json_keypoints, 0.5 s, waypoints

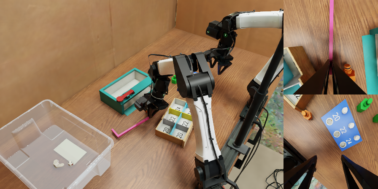R 223 -282 138, 4 8 -100, 84 -55 -1, 59. L 354 81 33, 9 31 -95, 97 -26 1, 7. Camera -44 666 779, 46 -60 -66, -79 -61 0
{"right": {"points": [217.5, -291.5, 257.1, 189.6, -260.4, 137.8, 256.0, -304.0, 137.4]}, "left": {"points": [342.5, 43.5, 146.2, 366.8, 77.5, 32.8, 340.3, 84.6, 32.6]}}

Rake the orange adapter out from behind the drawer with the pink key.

{"right": {"points": [217.5, -291.6, 256.9, 189.6, -260.5, 137.6, 256.3, -304.3, 137.3]}, "left": {"points": [347.5, 49.4, 128.4, 366.2, 88.1, 15.9, 346.8, 93.1, 16.2]}}
